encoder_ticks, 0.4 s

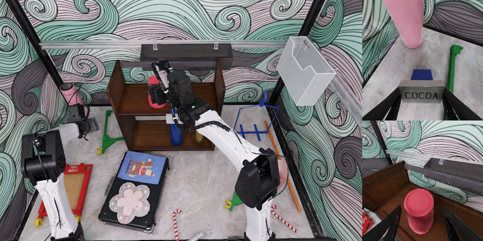R joints 36 111 108 -13 5 3, 485 27 376, 84 48 -25, 49 -87 -2, 79. L joints 10 125 84 -7 -7 -10, 543 421 60, 63 24 -74, 37 -93 2, 72. Camera -127 -54 880, 65 0 -76, -1 -100 -1
2463,3309,3278,1900,2106,2078,79,2158,3471,2999,1971,1964,1939,72

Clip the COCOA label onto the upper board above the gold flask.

2488,3123,3110,1830,2218,2254,65,2056,3152,2758,1864,1870,1801,30
